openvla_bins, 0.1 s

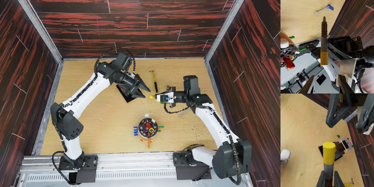R 90 16 807, -87 0 49, -2 -100 -5, 14. L 28 -2 754, 80 46 38, 59 -70 -40, 40. Camera 936, 1 -50 -86

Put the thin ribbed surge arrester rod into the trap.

128 128 128 128 128 128 0 130 129 129 128 128 128 111
